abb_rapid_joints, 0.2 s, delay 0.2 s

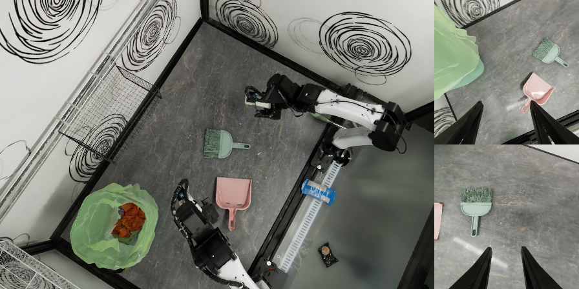R joints 0 75 51 -34 -14 -20, 325 -262 144, 51 24 -82, 42 -91 -1, 46. L joints -21 88 93 -68 0 7, 338 179 268, 43 -17 -89, -45 -89 -4, 75. Camera 282 127 1224, 10 -17 -98, -86 -51 0
T_ROB_R: MoveAbsJ [0.0,74.7,51.3,-34.2,-14.1,-20.4], vmax, fine, tool0;
T_ROB_R: g_MoveTo 45.7;
T_ROB_L: MoveAbsJ [-20.8,87.9,93.5,-67.8,0.4,6.7], vmax, fine, tool0;
T_ROB_L: g_MoveTo 75.0;

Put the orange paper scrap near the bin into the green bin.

T_ROB_R: g_MoveTo 46.2;
T_ROB_L: MoveAbsJ [-23.7,90.6,92.7,-68.8,1.1,0.5], vmax, fine, tool0;
T_ROB_L: g_MoveTo 76.2;
